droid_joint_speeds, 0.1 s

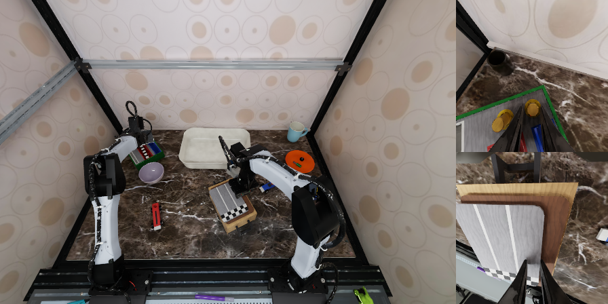R joints 31 106 83 -67 -10 2, 284 -111 103, -9 15 -98, 45 -88 -17, 20. L joints 5 146 120 -18 -12 -9, 655 392 58, 69 25 -67, 33 -94 -2, 26. Camera -58 -53 795, 64 -2 -77, -1 -100 1

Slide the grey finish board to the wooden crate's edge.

[0.19, 0.05, 0.06, -0.01, 0.00, 0.19, 0.78, 0.00, -0.05, 0.09, -0.22, 0.00, 0.00, 0.72]
